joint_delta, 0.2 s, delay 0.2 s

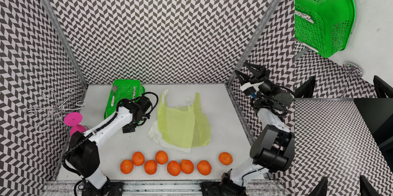R joints -28 97 73 84 -69 -30, 401 -343 457, 62 73 30, -15 -26 95, 50. L joints -36 94 80 -70 -34 42, 311 201 177, 39 40 -83, -87 -13 -48, 94. Camera -120 67 903, 63 1 -78, 0 -100 -1

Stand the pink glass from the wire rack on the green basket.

R500500500500500500501 L487351359405345720501
